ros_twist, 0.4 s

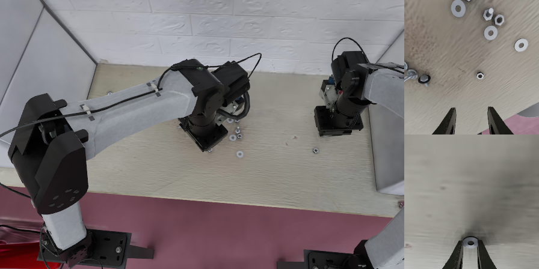R 336 -273 13, 0 0 -100, 11 -99 0, 18. L 267 48 77, 5 2 -100, -71 -70 -5, 39. Camera -4 1 703, 41 7 -91, 9 -100 -4

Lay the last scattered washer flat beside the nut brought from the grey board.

right_twist: {linear: {x: 0.015, y: 0.014, z: 0.121}, angular: {x: 0.02, y: -0.07, z: 0.04}}
right_gripper: {position: 0.014}
left_twist: {linear: {x: 0.013, y: 0.179, z: 0.026}, angular: {x: 0.20, y: -0.34, z: 1.11}}
left_gripper: {position: 0.040}
